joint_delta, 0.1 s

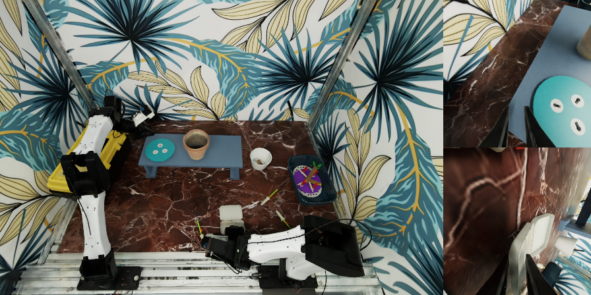R joints 78 80 26 -23 41 -20, 152 -120 24, 67 3 -74, 74 4 67, 26. L joints 5 137 133 -62 43 57, 552 240 157, 35 -65 -67, -88 -47 0, 21. Camera -115 -56 882, 62 -2 -78, -1 -100 2

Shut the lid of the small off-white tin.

R501486498487500502493 L500500500500500500499
